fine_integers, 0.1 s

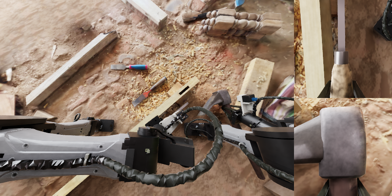R 125 -430 65, 61 24 -76, 31 -95 -5, 34. L 29 -66 144, 29 -30 -91, -77 -63 -4, 30. Camera 48 -3 568, 23 3 -97, 4 -100 -2
12514,-42982,6506,-27786,-4115,-10202,3443,2931,-6635,14420,26424,-12658,6006,3042

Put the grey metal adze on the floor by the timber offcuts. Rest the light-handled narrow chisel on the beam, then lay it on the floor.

13387,-43425,5377,-27723,-3999,-11005,0,-988,-6831,15889,26556,-12066,5910,0
